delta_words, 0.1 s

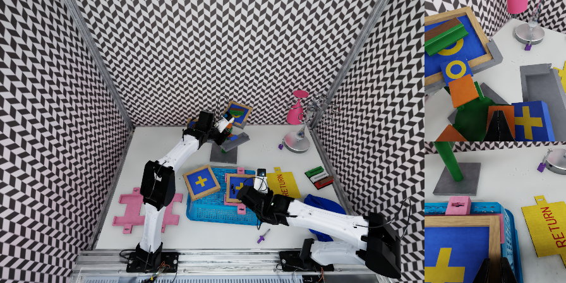R 176 761 359, 6 62 78, 100 0 -8, 13. L 68 710 622, 69 55 48, 57 2 -82, 0. Camera 905, -1 78 63, 100 1 0

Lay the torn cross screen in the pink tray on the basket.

R right 1 down 7 tipaway 0 close 13 L right 1 down 9 near 3 tipnear 2 tipleft 1
